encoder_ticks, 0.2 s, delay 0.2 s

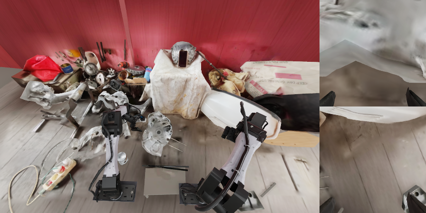R joints -41 70 68 -62 -5 -8, 226 -400 311, 40 -21 -89, -50 -86 -2, 91. L joints 5 151 114 -57 41 105, 478 159 55, 0 -65 -76, -99 12 -11, 92. Camera -124 -36 943, 68 5 -74, 4 -100 -3
1584,2844,2821,1342,1986,1952,91,2101,3764,3341,1398,2514,3246,92

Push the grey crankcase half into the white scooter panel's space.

1597,2843,2823,1344,2000,1957,91,2096,3782,3363,1382,2536,3279,92
